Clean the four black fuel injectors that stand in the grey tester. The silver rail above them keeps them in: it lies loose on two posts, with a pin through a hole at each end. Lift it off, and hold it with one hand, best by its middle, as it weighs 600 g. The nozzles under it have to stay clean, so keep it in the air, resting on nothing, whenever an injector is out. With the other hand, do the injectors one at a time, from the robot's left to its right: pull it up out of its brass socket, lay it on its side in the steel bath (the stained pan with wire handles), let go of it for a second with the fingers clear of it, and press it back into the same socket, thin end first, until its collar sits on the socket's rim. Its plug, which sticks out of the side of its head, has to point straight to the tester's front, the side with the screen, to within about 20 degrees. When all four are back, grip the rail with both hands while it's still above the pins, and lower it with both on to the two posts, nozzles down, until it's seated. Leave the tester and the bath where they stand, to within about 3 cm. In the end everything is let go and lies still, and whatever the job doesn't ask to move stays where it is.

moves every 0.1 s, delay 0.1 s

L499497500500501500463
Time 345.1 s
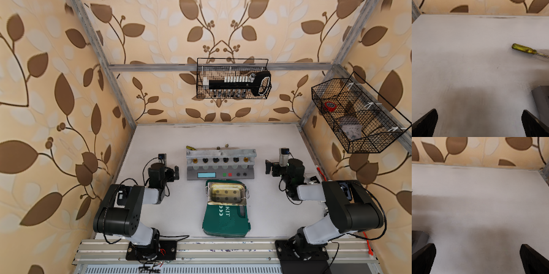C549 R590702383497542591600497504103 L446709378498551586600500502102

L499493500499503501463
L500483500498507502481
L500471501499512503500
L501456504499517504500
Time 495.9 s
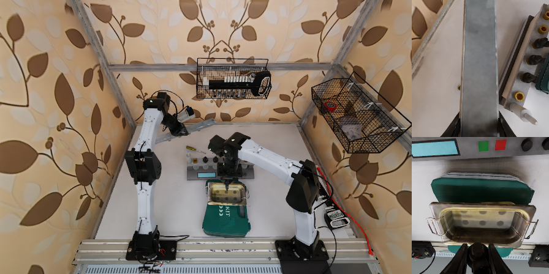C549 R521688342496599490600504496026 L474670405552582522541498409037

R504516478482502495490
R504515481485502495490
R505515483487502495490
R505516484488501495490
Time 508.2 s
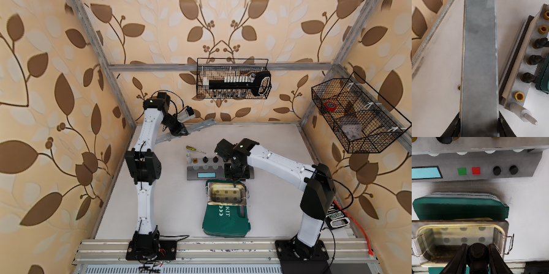C549 R531689350504598519600497496027 L474670405552582522541498409037

R502471537536501502490
R502470537536500502490
R500468538537499502490
R499467539538499502490
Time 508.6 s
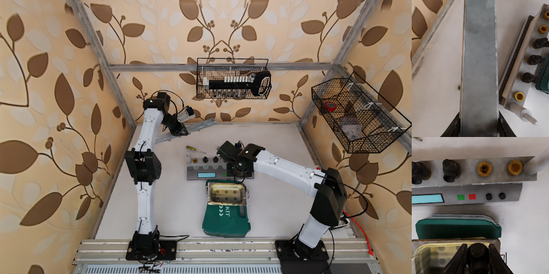C549 R534686357505590543600496496027 L474670405552582522541498409037

R499465539538499502490
R499463539538500503490
R499461540539500504490
R500460540539501504490
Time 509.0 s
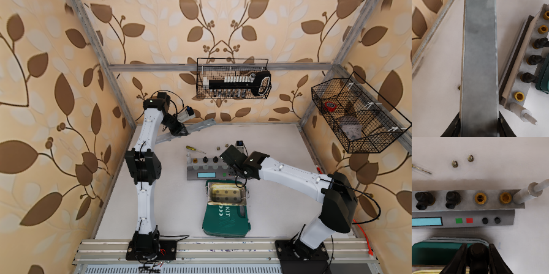C549 R536684365505576565600495498027 L474670405552582522541498409037

R501459540539501504490
R501456540540501505490
R501454538540501506490
R501456537537502507490
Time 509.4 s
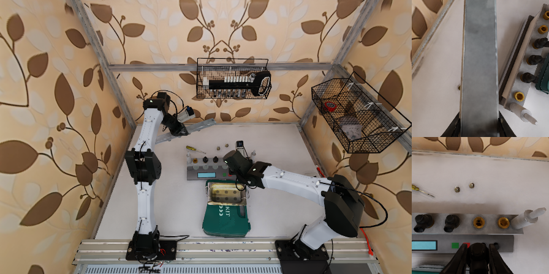C549 R537684373504556583600492501027 L474670405552582522541498409037

R499458535534502508490
R493450529531502512490
R489448522527501514490
R491464519521502512490
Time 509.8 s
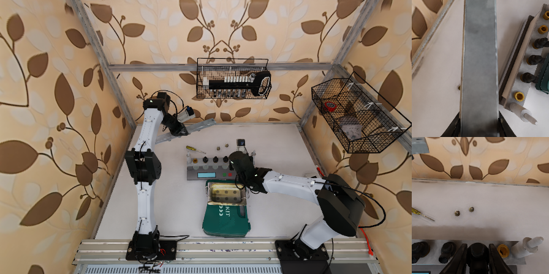C549 R536678381500536593600496501027 L474670405552582522541498409037

R498484517515503510490
R502504514510504506490
R505512510508504505490
R502501506508503505490
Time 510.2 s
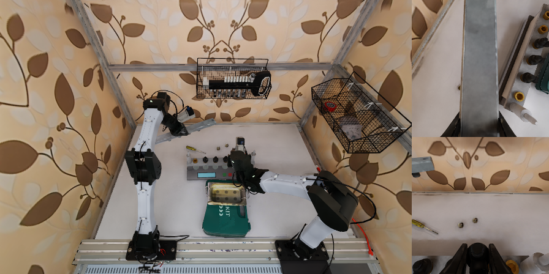C549 R536682384501531595600498500027 L474670405552582522541498409037

R501494503508503506490
R500491502507502506490
R501495501506502505490
R501498500505502503490
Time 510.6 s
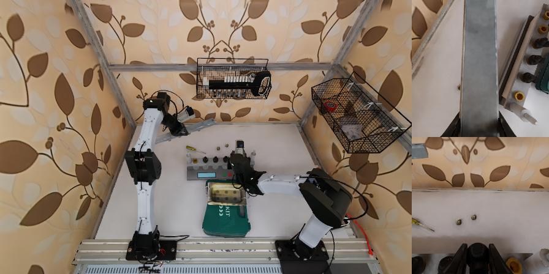C549 R536685384501531595600498500027 L474670405552582522541498409037

R501498500505502503490
R500493501506502504490
R501492501506502504490
R501492501506502504490
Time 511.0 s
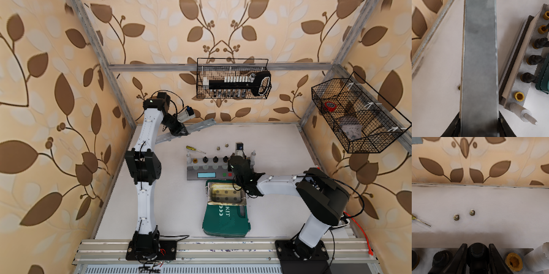C549 R536688384501533595600496500027 L474670405552582522541498409037

R501494501505502503490
R501494501505502503490
R500491502505502504490
R501489502506502504490
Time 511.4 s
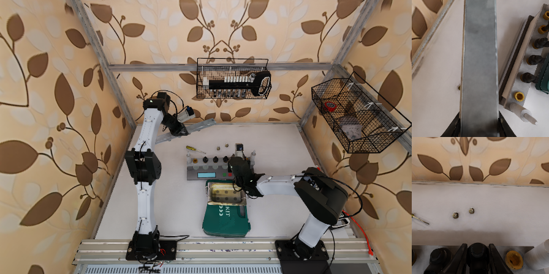C549 R537690383501533594600496500027 L474670405552582522541498409037

R500489502506502504490
R500489502506502504490
R500489502505502504490
R501489502505503504490
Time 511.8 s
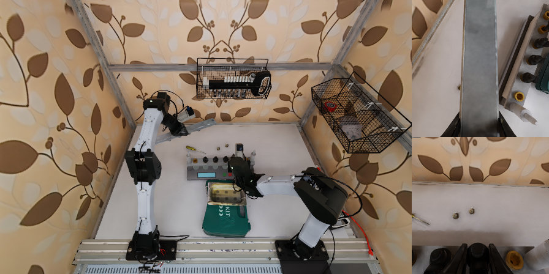C549 R537690384501532595600496500027 L474670405552582522541498409037

R501490502504502503490
R501492501503502503490
R500495500
R500497500
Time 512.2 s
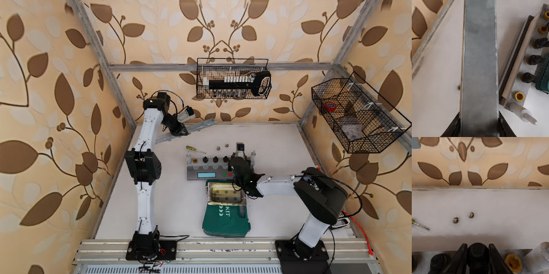C549 R537688384503529596600498497027 L474670405552582522541498409037

hold
hold
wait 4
R499502498
R500504496499499499490
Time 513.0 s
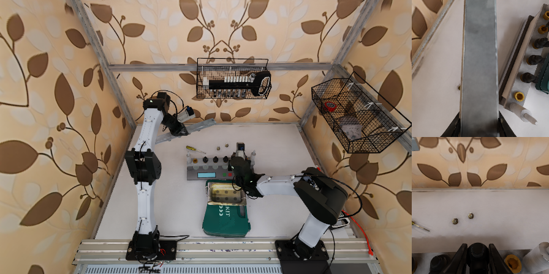C549 R537687384503529596600499497027 L474670405552582522541498409037

R500504496
R500506496
R499507496
R499507496
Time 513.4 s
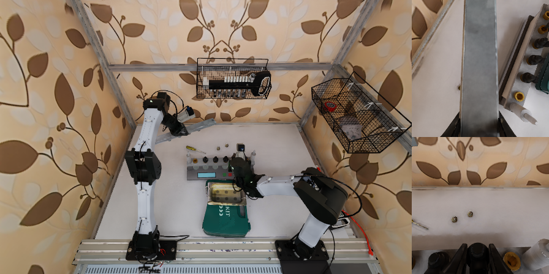C549 R538689383503530595600498497027 L474670405552582522541498409037

R499508497
R499510498
R499511498
R499514498
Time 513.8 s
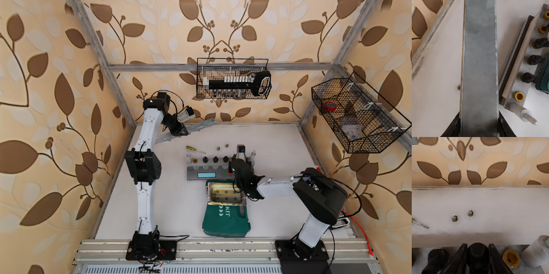C549 R538689383503529596600499497027 L474670405552582522541498409037

R499517498
R499519498498500498490
R500521497497499497490
R500522497497499497490
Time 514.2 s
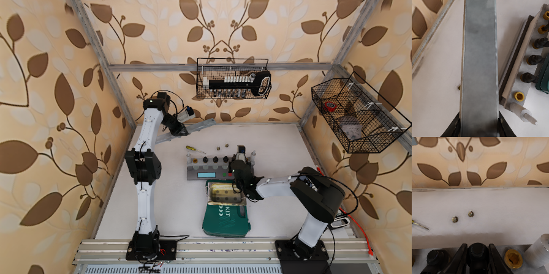C549 R538691383503527596600501497027 L474670405552582522541498409037

R500522496497499496490
R500524497496499496490
R501525497495499495490
R501526496494499495490
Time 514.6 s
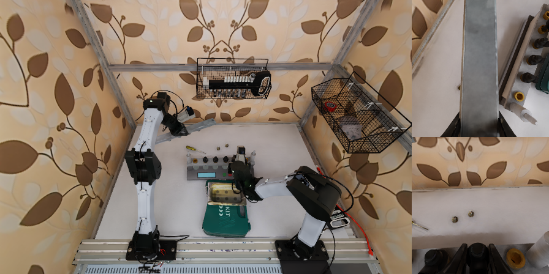C549 R538692384503526596600502496027 L474670405552582522541498409037

R501527496494499495490
R502529496493499494490
R502530496493499494490
R502530496493499494490
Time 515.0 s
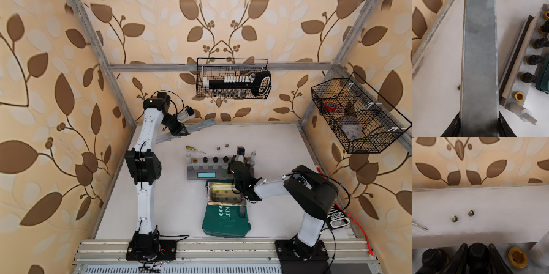C549 R537694384503527596600502496027 L474670405552582522541498409037

R503532496492499493490
R503530496493499493490
R503527496493498493490
R503525496493498494490
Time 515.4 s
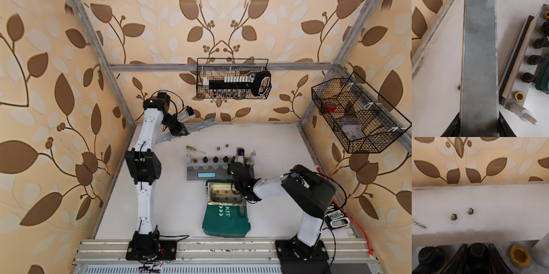C549 R537696384504527596600502496027 L474670405552582522541498409037

R503524496493498494490
R503524496493498494490
R503524495493498494490
R503523495493498494490
R503521495494499494490
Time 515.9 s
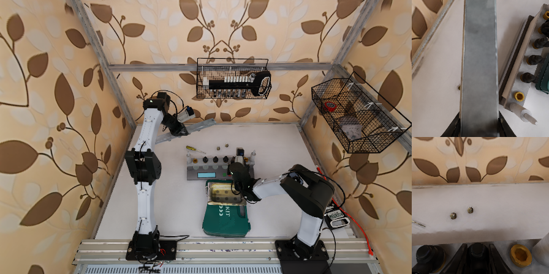C549 R537697384504528596600501496027 L474670405552582522541498409037

R503519496494499494490
R504519496494499494490
R501515496496499495490
R500510497497499496490
R498506498498499497490
R496502498499498497490
R496502498499498498514
R497502498499498498512
R497502498499498497510
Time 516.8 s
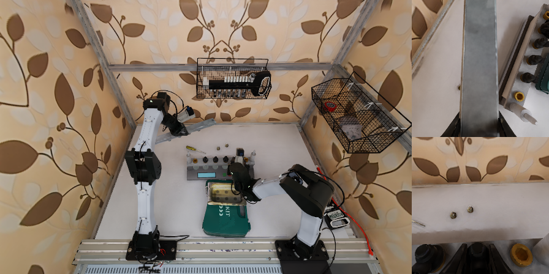C549 R538698383504529596600500496038 L474670405552582522541498409037

R496496500
R495495500
R496495500
R496491498 L505501499500501500490
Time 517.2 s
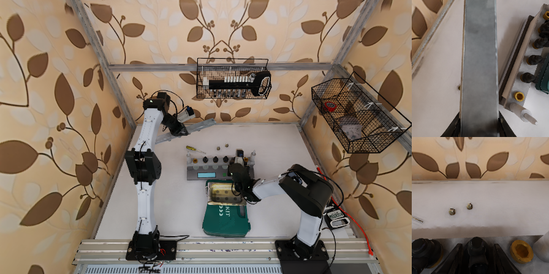C549 R538699383503530595600499497038 L474670405552582522541498409037

R496488494 L510501497500503500490
R496479487 L521502493500505500490
R498469480 L531503490500507500490
R501462478503502505500 L542504485500510500490
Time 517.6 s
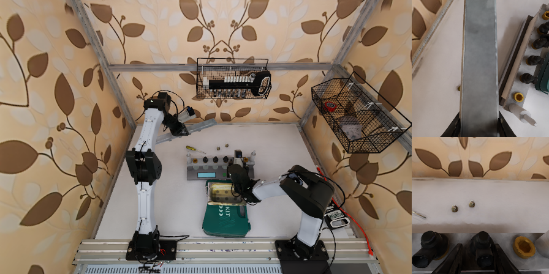C549 R536698380501532595600495500038 L478672404553583520539497408037

R504457480504503509500 L547500483501511500490
R507468488504505509500 L533496488502508500490
R510475492503506514507 L531493487503507500490
R511479495503507519507 L531494486503507500490
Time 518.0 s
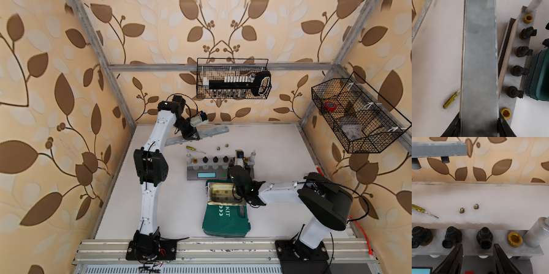C549 R535689375499530595600500501040 L492674399554583512527496404037

R510480497504506518500 L523494489503505500490
R508475498505506522500 L528492485503507500490
R508473499506505526500 L533490482503508499490
R507475500506505523500 L526489485503506499490
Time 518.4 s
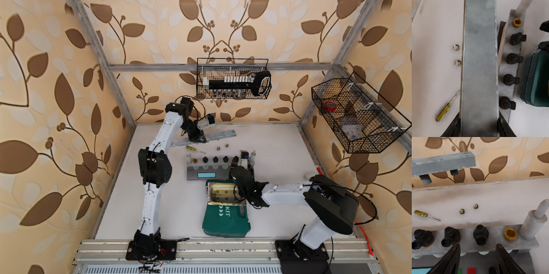C549 R537688373499530595599513497044 L500676396555583507520495402037

R506473500506504526500 L529490481503507499490
R504471500507504529500 L530490479503508499490
R504473500507504526500 L523490483503506499490
R504470501507504528500 L527489481503507499490
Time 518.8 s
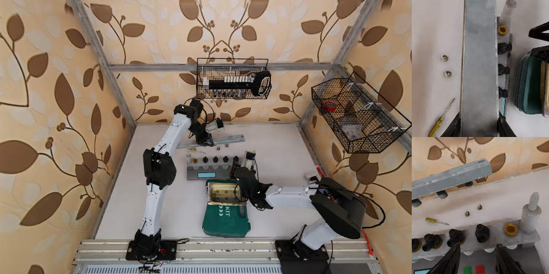C549 R538686371496529596595530495044 L510676390556583502512495401037

R505470501507504528500 L526490480503507499490
R505472501507504525500 L520490484503505499490
R506470501507504528500 L519491484503505499490
R505470501507504529500 L516491486503504499490
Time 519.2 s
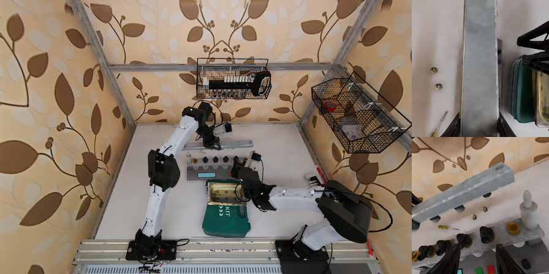C549 R539683370493526596589546494044 L517677385556583498504495400037

R505472501506504526500 L511490490503503499490
R506471501507504528500 L508489492503502499490
R506472501507504530500 L505489494503501499490
R508474502507504533500 L503489496503501499490
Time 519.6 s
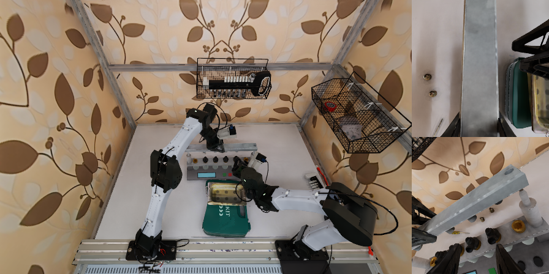C549 R540680370491523597578562493044 L520678383555583497501495400037

R507473503508504535500 L502489496503500499490
R507473503508505536500 L501489496503500499490
R506473503508505537500 L501489496503500499490
R506473503509504537500 L501488496503500499490
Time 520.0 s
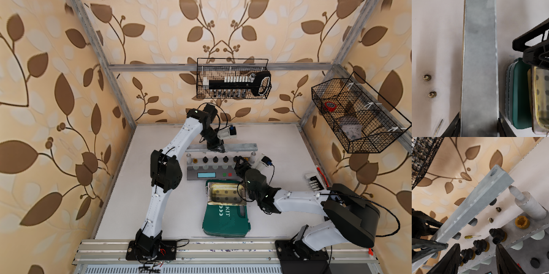C549 R541679370489519598559580491044 L521678383555583497501495400037

R508473504509504537500 L501488497503500499490
R508474504508504536500 L501488497503500499490
R507475504508504536500 L500492498
R506478503507504535500 L500498500
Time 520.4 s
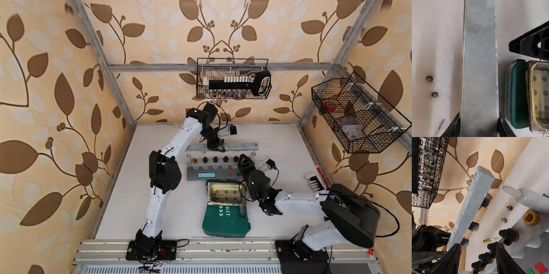C549 R542676370488511599534594493044 L521674381557582499501498400037

R507480503507504534500 L499503502
R507482503506503528500 L499506502
R507483503506503523500 L500506502
R506484502505503517500 L500505502
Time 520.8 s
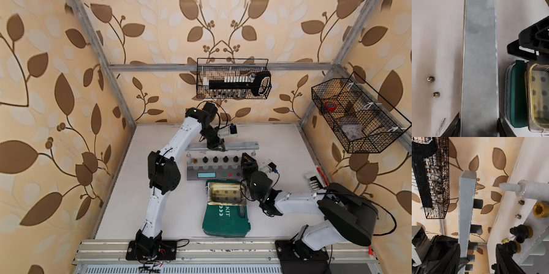C549 R543674370488506599512599495044 L521674381557582499501498400037

R505486502504502512500 L500504502
R505488502504502509500 L500504502
R505488502504502507500 L500504501
R505489502504502506500 L500504501
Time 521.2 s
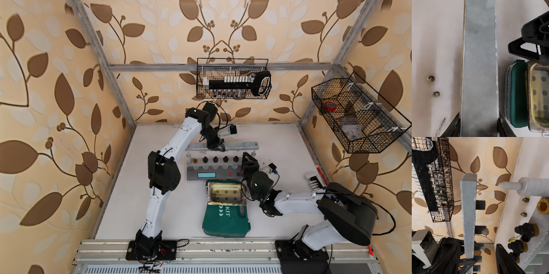C549 R543673370488504599505600496044 L521674381557582499501499400037

R505491502503502505500 L500504501
R504494501502502503500 L500504501
R503496500 L500504501
R502498500 L500504501
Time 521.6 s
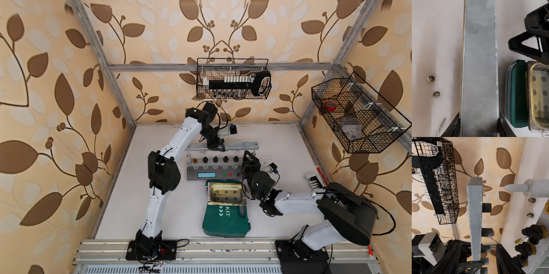C549 R544671371489501599501600499044 L521674381557582500501499400037

L500503501
L500504501
L500503501
R500499504 L500503501
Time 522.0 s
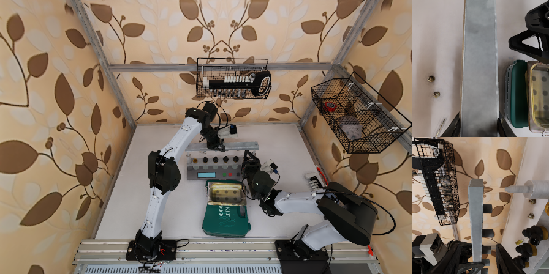C549 R544671371490501599501600499044 L521674381557582499501498400037

R499499507 L500502500
R498498515
R494498519
R492497518
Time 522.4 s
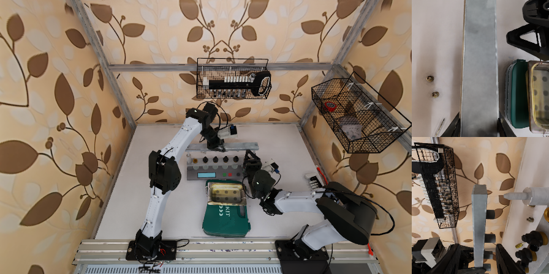C549 R546671374493502600501600498044 L521675382556583499501498400037

R490496516500497500500
R490496514500496500500
R490497514500497500500
R490499513500497500500
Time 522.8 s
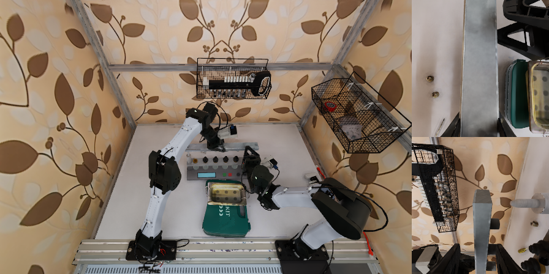C549 R546670378493501600501600499044 L521675382556583499501498400037

R490501511499497499500
R491499511500497500500
R492497512500497500500
R492499511500497500500
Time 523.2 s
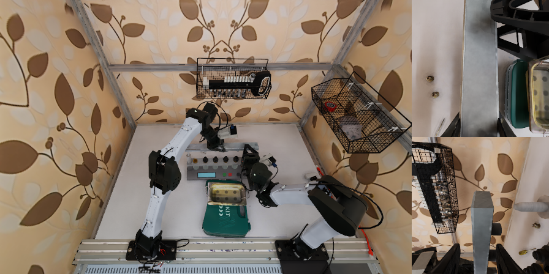C549 R545671381493501600501600499044 L521675382556583499501498400037

R492499508500497500500
R491500505499497500500
R491498504500497500500
R492498504500497500500
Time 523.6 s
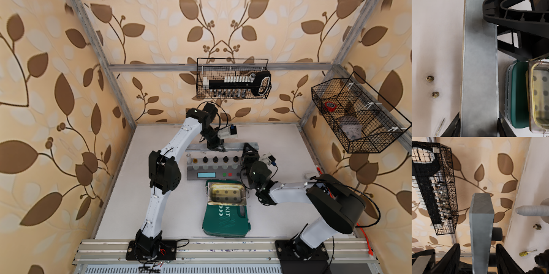C549 R545670382493501600501600499044 L521675382556583499501498400037

R493499503500497499494
R496502501499498499494
R498502501499499499488
R500501501500500499488
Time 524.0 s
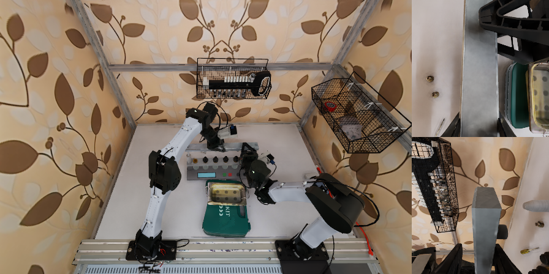C549 R543670382490502600501600499035 L521675382556583499501498400037

R500500500500500500488
R501500500500501500488
R501499500500501500488
R501497500501501501488
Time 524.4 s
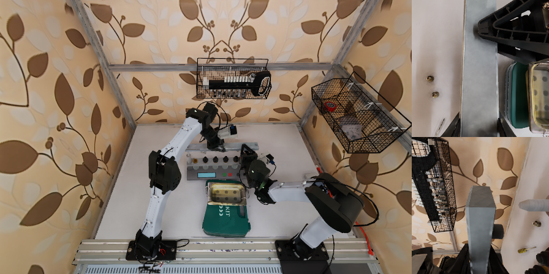C549 R543672383490503599502600497017 L521675382556583499501498400037

R501495500502500501490
R500495500502500501494
R500496500501500500494
R500496500501500500494
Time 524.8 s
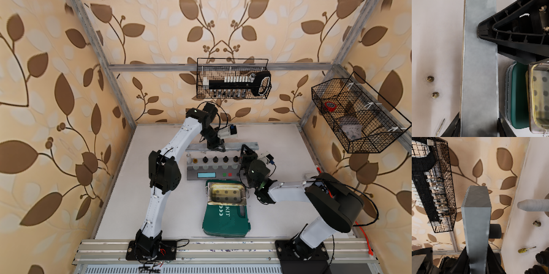C549 R543671383490503599501600497017 L521675382557582499501498400037

R500496500501500500504
R500496500
R500496500
R500496500
R500496500
R500496500
R500496500
R500499500 L500502500
R500502500 L500505500
R500507500 L499510500
R500512500 L499515500
R500518500 L499521500
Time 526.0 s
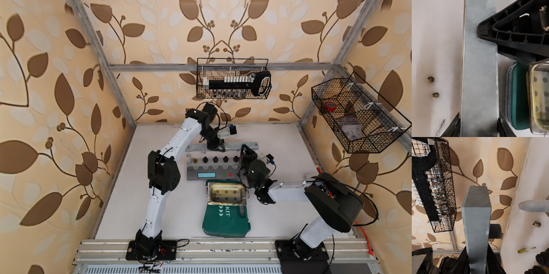C549 R543672383490503599502600498017 L521676382558582500502498400037

R501522499 L501524500
R501523498 L502526499
R501522497 L502524498
R501518496 L501520498
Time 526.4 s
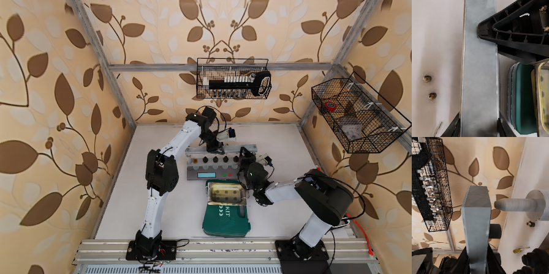C549 R543678383489503599503600497017 L521682382558582499502498400037

R502514497 L501516498
R502514497501500502500 L501514497
R502516498 L501516497
R502519497 L501518497498500503490
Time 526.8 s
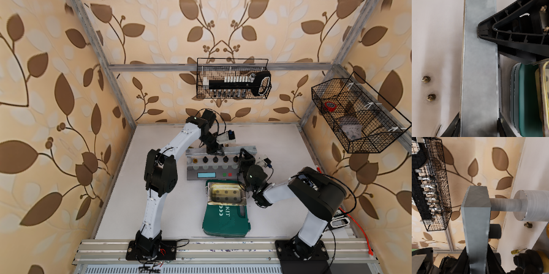C549 R543680383490501600503600500017 L521684382558581501501500400037

R502517497 L501516497498499502490
R502515497 L501515497498499502490
R502515497 L501514497
R502512497 L501510497
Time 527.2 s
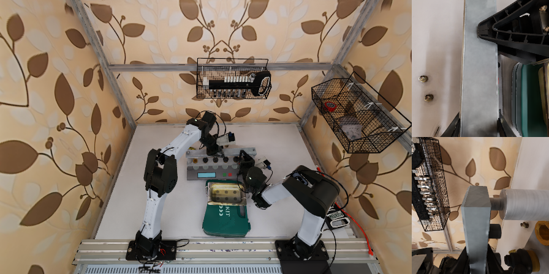C549 R543683383490501600503600499017 L521687382558582501501500400037

R501510497 L501508497
R502509497 L501508497498500502490
R502509497 L501508497497500502490
R502509497 L501508497497499502490
